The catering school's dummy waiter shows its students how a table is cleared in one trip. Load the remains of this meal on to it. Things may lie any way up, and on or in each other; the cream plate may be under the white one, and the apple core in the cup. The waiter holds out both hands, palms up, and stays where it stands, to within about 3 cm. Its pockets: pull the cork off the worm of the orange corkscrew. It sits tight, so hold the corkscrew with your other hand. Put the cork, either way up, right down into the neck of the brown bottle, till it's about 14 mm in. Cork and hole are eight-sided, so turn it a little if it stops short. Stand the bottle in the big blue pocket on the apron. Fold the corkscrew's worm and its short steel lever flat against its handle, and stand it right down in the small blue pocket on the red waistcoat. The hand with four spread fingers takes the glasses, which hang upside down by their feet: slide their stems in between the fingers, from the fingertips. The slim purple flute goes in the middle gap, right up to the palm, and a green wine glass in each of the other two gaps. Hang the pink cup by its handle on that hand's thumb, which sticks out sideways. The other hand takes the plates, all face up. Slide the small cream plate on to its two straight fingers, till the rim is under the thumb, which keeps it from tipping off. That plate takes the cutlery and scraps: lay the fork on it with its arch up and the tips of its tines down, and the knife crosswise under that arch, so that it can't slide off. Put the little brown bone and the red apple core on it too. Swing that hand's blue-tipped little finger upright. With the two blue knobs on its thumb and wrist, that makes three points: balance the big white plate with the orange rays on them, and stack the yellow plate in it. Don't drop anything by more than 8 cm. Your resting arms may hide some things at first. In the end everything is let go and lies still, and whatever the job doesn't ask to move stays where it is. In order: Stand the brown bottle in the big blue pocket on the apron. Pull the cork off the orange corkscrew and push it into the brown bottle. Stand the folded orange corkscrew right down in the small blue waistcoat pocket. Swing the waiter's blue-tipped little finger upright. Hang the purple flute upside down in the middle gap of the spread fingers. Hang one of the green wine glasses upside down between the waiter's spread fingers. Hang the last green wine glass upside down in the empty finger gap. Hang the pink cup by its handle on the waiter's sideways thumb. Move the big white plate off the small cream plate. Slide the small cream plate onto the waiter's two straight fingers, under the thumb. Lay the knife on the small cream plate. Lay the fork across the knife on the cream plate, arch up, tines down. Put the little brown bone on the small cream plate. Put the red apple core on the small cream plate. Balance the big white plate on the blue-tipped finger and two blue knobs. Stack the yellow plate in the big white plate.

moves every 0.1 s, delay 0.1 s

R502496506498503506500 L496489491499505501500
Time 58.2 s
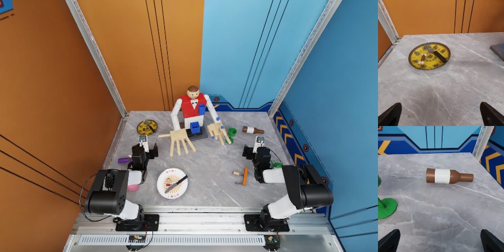C550 R601703378519538591598497481095 L439698380495533594600507503094

R504492511496505511500 L492478482497511501500
R504489514497506513500 L491474479497513502500
R507482517497508516500 L497472475496517502500
R508485515495509518500 L505480472492521502500
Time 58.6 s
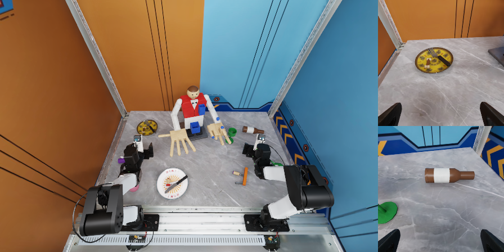C550 R601702381519543588597504477095 L435690375499532595600507499094

R508489511495508516500 L507485476492519502500
R508490509495508516500 L509477475494520501500
R508492507494508516500 L511476473494522499500
R508490509495508515500 L509476472495520498500
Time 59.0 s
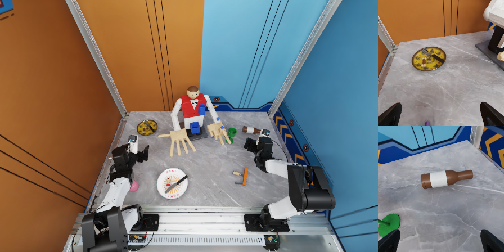C550 R604700385519550584594517469095 L433684368512537592598508484094

R508488510495508516460 L511470471498521497500
R508491509494508517460 L514469469498522496500
R508494508494508516476 L513469470499520496500
R508497508493509516500 L514465470502521495500
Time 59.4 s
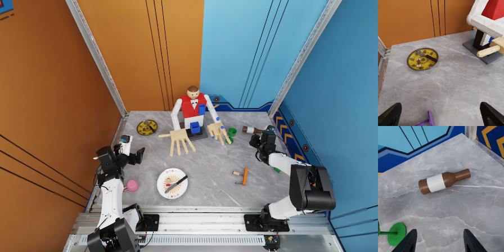C550 R607696388518556581588529461055 L431675361525538589595505471094

R508501508492509517500 L515464468504522494500
R508501507492508516500 L514465470504520493500
R509500507492509516500 L516461470507520493500
R509500507492509517500 L518461469508521492500
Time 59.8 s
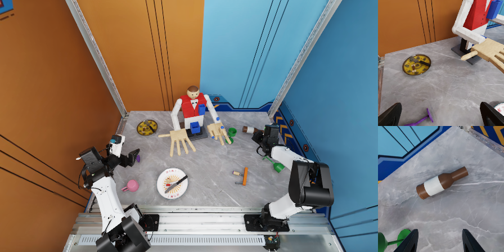C550 R609695391515563576579539452052 L430664354538534586591503458094

R507500507493509515500 L517463471508519492500
R509501508492510517500 L518473478507515493500
R510501509491511519500 L519484484505511494500
R513502512490513521500 L517491489504507495500
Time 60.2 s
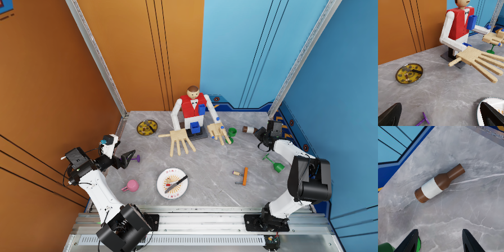C550 R612695394512570571567547443052 L431656348551528581585502447094

R513503512490514522500 L511491493503504496500
R511506510489514523500 L508490495503503497500
R510508509488514523500 L507491496503502497500
R511509509488514523500 L506491496503502497500
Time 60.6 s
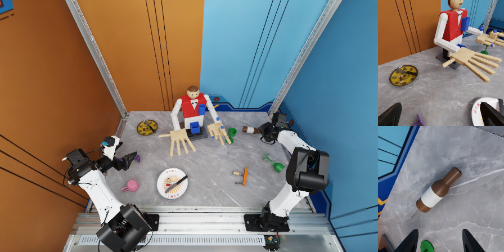C550 R617695399506577564548554431052 L433656347554527580583501444094

R511509509488514523500 L506491496503502497500
R511511509488515522500 L506491496503502497500
R511512509488515522500 L506491496503502497500
R511514509488515522500 L506491496503502497500
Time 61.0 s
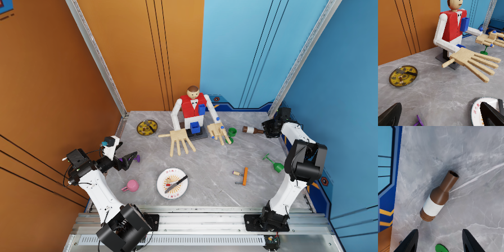C550 R621697404498582557526555421052 L433656347554527580583501444094

R511516508488515523500 L506491496502502498500
R511517506488515522500 L506492497502502498500
R510517504489514519500 L505491497502502498500
R507515502490512516500 L505491497503502498500
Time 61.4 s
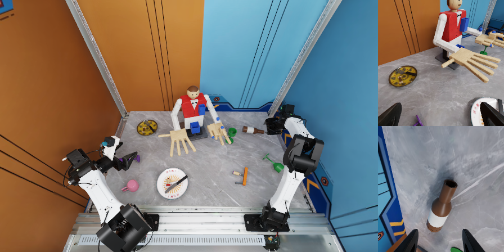C550 R627701409489586550503551414052 L433656347554527580583501444094

R504512500491509514500 L505491497503502498500
R503510500493508512500 L505491497502501498500
R504509499494507510500 L505491497502501498500
R504509498494506509500 L505491497502501498500
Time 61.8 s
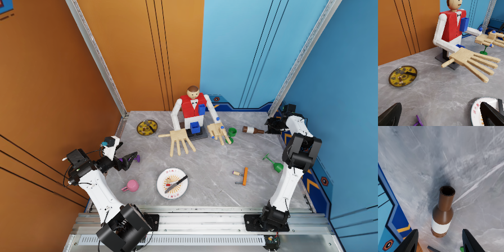C550 R628704411483587547489546412052 L433656347554527580583501444094

R505509499494505508500 L505491497503502498500
R505509500494505507500 L505491497503502498500
R504509499495504506500 L505492497502501498500
R502507497495503505500 L504492497502501498500
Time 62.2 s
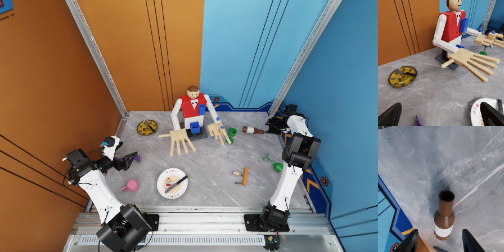C550 R630706412480587545482542411052 L433656346554526580583501444094

R500505496496502504500 L504492497502501498500
R500503497497502503500 L504493498502501498500
R501503497498501502500 L504493498502501498500
R501503497498501502500 L504493498502501498500
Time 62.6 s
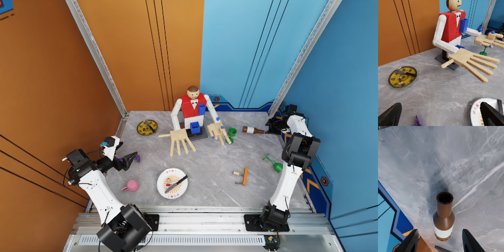C550 R630707412479587544480540411052 L433655346554526580583501444094

R501503497 L504493498502501498500
R501503497 L504493498502501498500
R501503497 L504494498502502498500
R502503497 L504494498502502498500
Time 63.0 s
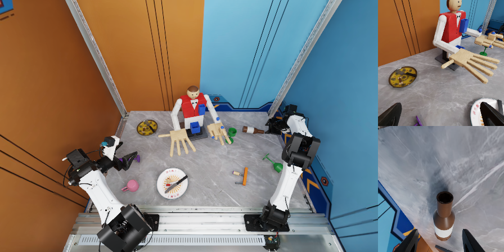C550 R630707412479587544480540411052 L433655346554526580583501444094

R501503497 L504494498502502498500
R501503498 L503494498
R500503499 L503494498
R500502499 L503494498
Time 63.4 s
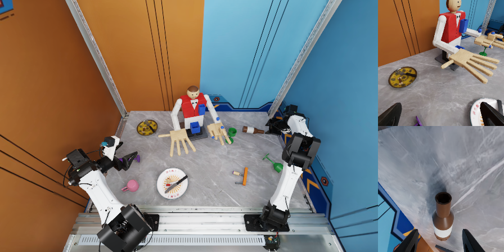C550 R630707412478587544479540411052 L433655346554526580583501444094

R500502499 L503494498
R500503499 L503493498
R500503499 L502494499
R500502499 L502494499
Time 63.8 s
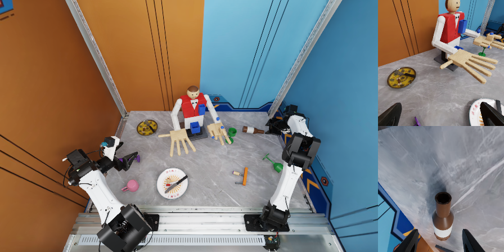C550 R630707411478587544479540411052 L434655346555525580582500443094

R500502499 L501495499
R500502499 L501495499
R500502499 L501495499
R500502499 L501495500
R500502499 L501495500
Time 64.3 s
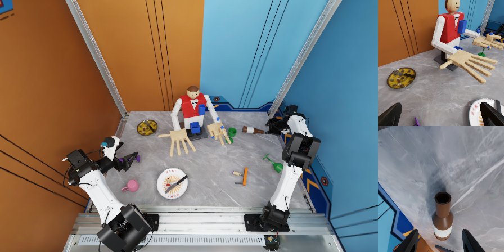C550 R630707411478587543479539410052 L434655346555525580582500443094

L501495500
L501495500
L501495500
L501495500
R498510505 L501495500
R495518509500499501500 L501495500
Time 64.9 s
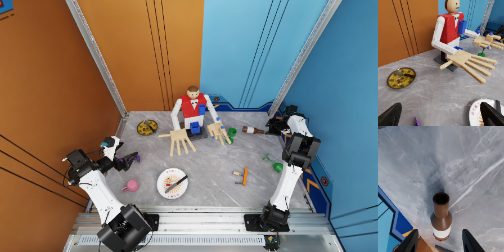C550 R630707411478588543479538410052 L434655346555525580582500443094

R494519510 L501496500
R493519511
R494513511
R493509513503499499500
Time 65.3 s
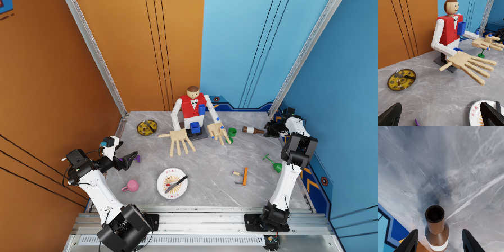C550 R630714412477588541477536409052 L434654346556524580582501442094

R493506511503499499500
R493507510
R494507509
R494508509
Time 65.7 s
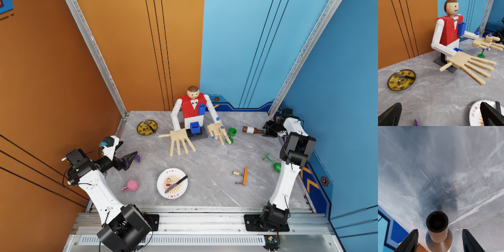C550 R630717414477588542477537410052 L434654346556523580582501442094

R493510508
R493509508
R493506508
R495503507501499499460
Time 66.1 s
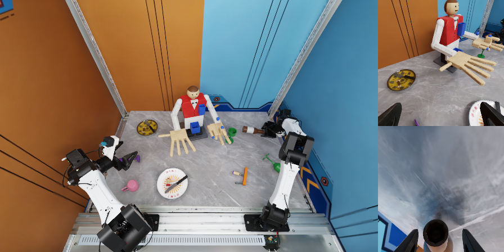C550 R629720415476588542477537410052 L434654346556523580582501442094

R496501506501499499460
R496500505501499499467
R496500503501499499475
R496500503501499499474
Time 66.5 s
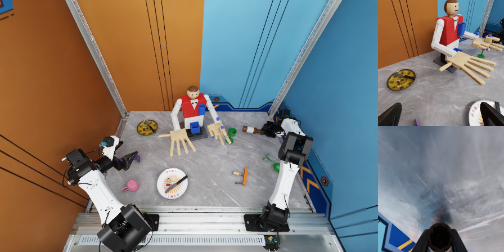C550 R629720416476588542477537410027 L434654346556523580582500442094

R496500503501499499474
R496500503
R495500503
R495500503
R496500503
R496500503
R496500503
R496500503
R496500502
R496500503
R496500503
R496501503
R496500503
R496500503
R496501503
R496500502
R496500503
R496500503
R496500503
R496500502
R496500503
R496501502
R497501502
R497501501
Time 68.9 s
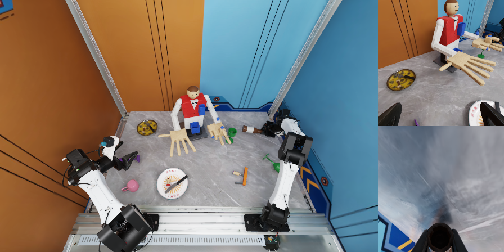C550 R628720417477587543478538410027 L434654346556523580582500442094

R497500501
R497501501
R497487501
R497474501
R491454497502497495490
R485437495504494490490
R477424488506491485490
R481427491508492487490
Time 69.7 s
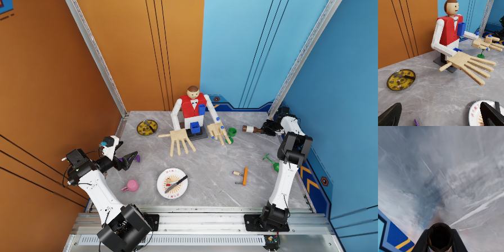C550 R626715415480590539481536408027 L434654346556523580582500442094

R481419489510491484490
R482422487511490483490
R478424480509488480490
R475421478510487479490
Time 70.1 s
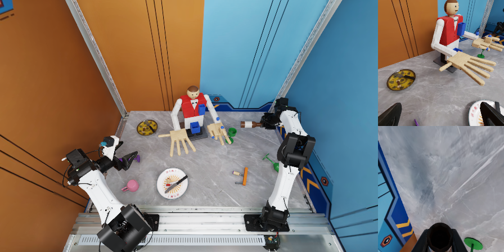C550 R619696413488589544496544410027 L434654346556523580582500442094

R470417479512485478490
R468417478513485479490
R469420477513485479490
R469425476513485479490
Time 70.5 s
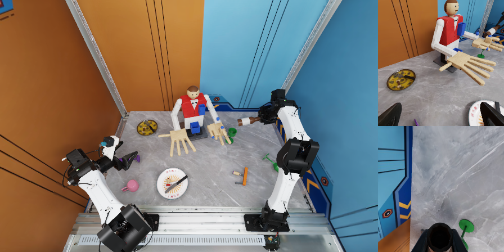C550 R608675409497586551519550416027 L434654346556523580582500442094

R468427477514485479490
R466427478515484479490
R465425479517484479490
R464425481518484480490
